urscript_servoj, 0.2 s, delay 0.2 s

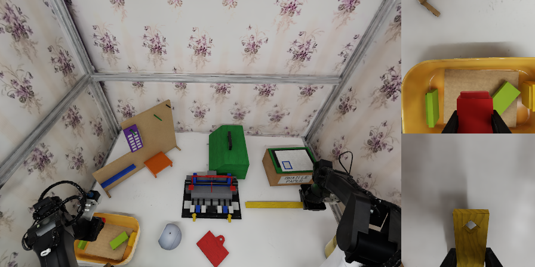R joints -18 105 68 -50 1 71, 322 -409 41, 6 -2 -100, -100 -3 -6, 25. L joints 46 56 43 -61 19 48, 173 404 126, 42 -4 -91, -8 -100 0, 31. Camera -55 17 851, 69 4 -72, 5 -100 -1
servoj([-0.3202, 1.8363, 1.1924, -0.8676, 0.0213, 1.2435]) # right
rq_move(184) # right
servoj([0.8066, 0.9828, 0.7570, -1.0656, 0.3343, 0.8317]) # left
rq_move(169) # left

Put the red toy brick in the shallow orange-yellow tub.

servoj([-0.3248, 1.8407, 1.1840, -0.8638, 0.0203, 1.2452]) # right
rq_move(255) # right
servoj([0.8523, 1.0335, 0.5265, -0.7822, 0.3076, 0.8063]) # left
rq_move(255) # left
